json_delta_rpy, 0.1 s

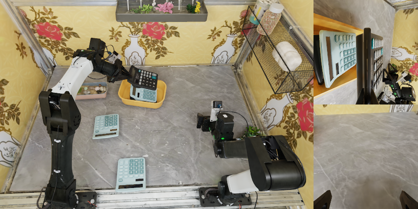R 345 -295 67, 89 2 -46, 0 -100 -5, 93. L 504 82 182, 15 -78 -61, 0 -61 79, 7. Camera -108 -15 829, 57 -4 -82, -4 -100 2

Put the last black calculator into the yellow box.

{"left": {"position": {"x": -1.1, "y": -1.9, "z": -9.4}, "rotation": {"roll": 1.3, "pitch": -1.6, "yaw": -1.2}, "grip": 0.00}}
